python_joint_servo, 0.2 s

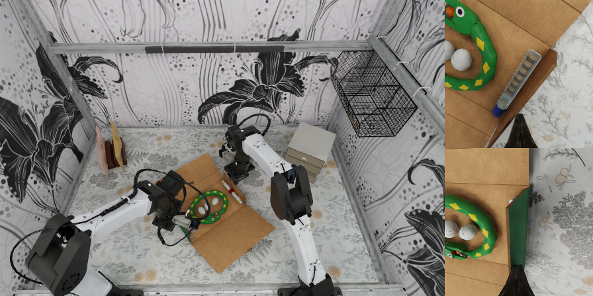R joints 24 136 123 -80 -11 -12, 394 -92 71, -12 15 -98, 58 -79 -19, 0. L joints -34 90 58 -48 6 79, 241 125 67, 10 -15 -98, -91 39 -15, 0. Camera -117 -38 910, 63 0 -78, -1 -100 0
right.servo_j([0.424, 2.366, 2.144, -1.395, -0.196, -0.203])
right.gripper.move(0.000)
left.servo_j([-0.594, 1.575, 1.021, -0.840, 0.109, 1.376])
left.gripper.move(0.000)

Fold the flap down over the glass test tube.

right.servo_j([0.441, 2.355, 2.118, -1.379, -0.208, -0.184])
left.servo_j([-0.609, 1.592, 1.051, -0.823, 0.106, 1.361])
